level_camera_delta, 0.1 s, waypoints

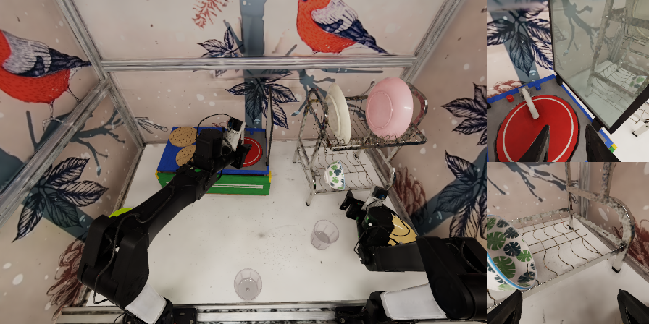R 423 687 402, 32 24 92, 94 7 -35, 90. L -2 523 512, 56 31 77, 81 -2 -58, 35. Camera 797, -1 77 64, 100 1 0

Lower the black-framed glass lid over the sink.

R500500500500500500500 L506474471513485493499
